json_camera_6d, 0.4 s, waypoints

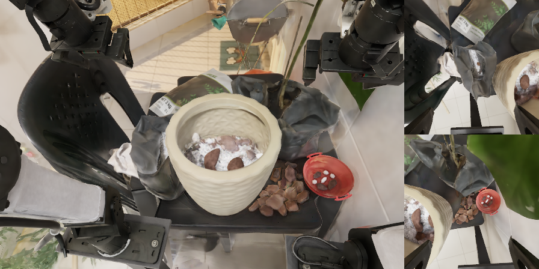R 239 -94 429, 17 27 95, 97 10 -20, 92. L -192 -145 486, 18 28 94, 98 4 -20, 92. Camera 707, -8 -63 -77
{"right": {"position": [0.239, -0.094, 0.429], "rotation": [0.150, -0.958, 0.245, 0.974, 0.100, -0.204], "gripper": 0.092}, "left": {"position": [-0.192, -0.145, 0.486], "rotation": [0.098, -0.958, 0.269, 0.978, 0.043, -0.202], "gripper": 0.092}}

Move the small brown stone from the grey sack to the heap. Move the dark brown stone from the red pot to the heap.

{"right": {"position": [0.246, -0.057, 0.463], "rotation": [0.191, -0.955, 0.225, 0.954, 0.127, -0.270], "gripper": 0.052}, "left": {"position": [-0.185, -0.118, 0.515], "rotation": [0.123, -0.947, 0.297, 0.975, 0.060, -0.213], "gripper": 0.052}}
